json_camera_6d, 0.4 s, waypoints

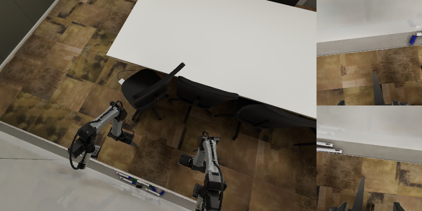R -403 314 951, -13 72 68, -97 -22 6, 47. L 226 527 885, -18 69 70, -90 -41 17, 47. Camera 1305, 0 -35 -94
{"right": {"position": [-0.403, 0.314, 0.951], "rotation": [-0.194, 0.659, -0.727, -0.973, -0.223, 0.057], "gripper": 0.047}, "left": {"position": [0.226, 0.527, 0.885], "rotation": [-0.402, 0.599, -0.692, -0.898, -0.407, 0.168], "gripper": 0.047}}

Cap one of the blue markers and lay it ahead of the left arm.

{"right": {"position": [-0.355, 0.377, 0.998], "rotation": [0.335, 0.690, -0.642, -0.935, 0.157, -0.318], "gripper": 0.038}, "left": {"position": [0.158, 0.558, 0.949], "rotation": [-0.511, 0.430, -0.744, -0.823, -0.494, 0.280], "gripper": 0.038}}
